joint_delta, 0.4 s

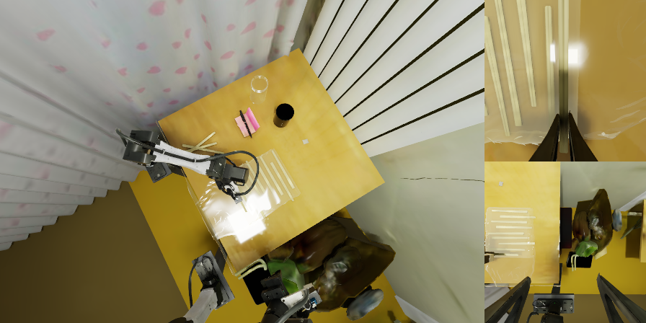R joints -13 77 99 -84 -6 -12, 278 -357 306, 48 0 -88, 1 -100 1, 92. L joints -42 111 76 -44 11 48, 278 21 39, 2 -27 -96, -100 1 -2, 11. Camera 295 -54 1004, 8 14 -99, 87 -49 0

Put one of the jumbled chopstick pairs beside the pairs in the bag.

L500526496517499501494
